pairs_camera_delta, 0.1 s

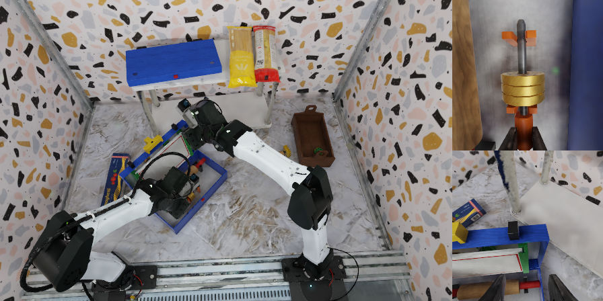R -119 -63 883, -55 -10 83, 71 -59 39, 44. L -162 192 950, 14 27 95, 77 57 -28, 15. Camera 949, 0 -53 -85

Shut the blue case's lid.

R: position x=-13 y=-10 z=-16 rotation rx=+2.3 ry=-4.6 rz=-0.6 grip=+1 | L: position x=+0 y=+0 z=+0 grip=-15
